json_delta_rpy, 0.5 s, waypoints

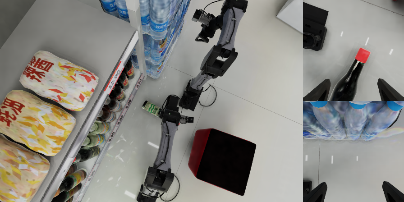R 112 -600 220, 46 -3 -89, 2 -100 5, 92. L 36 -107 91, -26 -13 -96, -34 94 -4, 79. Camera 128 4 957, 8 -17 -98, -90 -43 0

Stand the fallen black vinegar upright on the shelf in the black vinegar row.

{"right": {"rotation": {"roll": 0.0, "pitch": -0.1, "yaw": 0.0}}, "left": {"position": {"x": -5.4, "y": 12.3, "z": -10.2}, "rotation": {"roll": 2.6, "pitch": 1.2, "yaw": -22.9}, "grip": 0.87}}
